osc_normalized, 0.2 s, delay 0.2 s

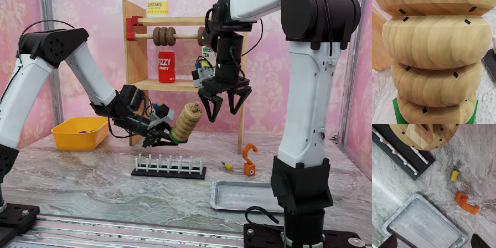R 273 -154 185, 22 8 -97, 74 -67 11, 74. L 412 -4 65, 18 -90 -40, -85 6 -52, 20. Camera -508 -185 358, 96 15 -25, 16 -99 0

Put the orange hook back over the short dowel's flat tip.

[0.021, -0.068, -0.038, -0.234, 0.037, 0.352, -0.56, 0.000, 0.000, 0.000, 0.000, 0.000, 0.000, 0.84]
